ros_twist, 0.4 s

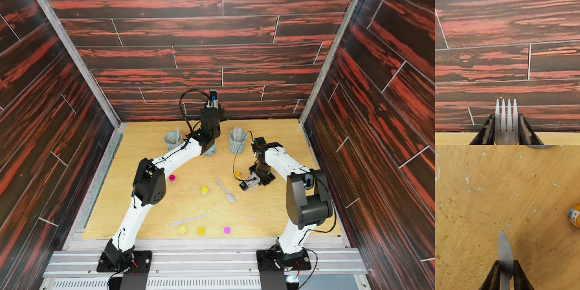R 301 -246 71, -1 -1 -100, 83 56 -1, 15. L 589 -32 309, 100 6 4, 6 -100 -7, 24. Camera -114 -63 881, 62 1 -78, -1 -100 -1

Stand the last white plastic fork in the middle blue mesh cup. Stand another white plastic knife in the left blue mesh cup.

right_twist: {linear: {x: 0.000, y: 0.000, z: 0.000}, angular: {x: 0.00, y: 0.00, z: 0.00}}
right_gripper: {position: 0.010}
left_twist: {linear: {x: -0.023, y: 0.024, z: -0.131}, angular: {x: 0.01, y: -0.07, z: 0.04}}
left_gripper: {position: 0.020}
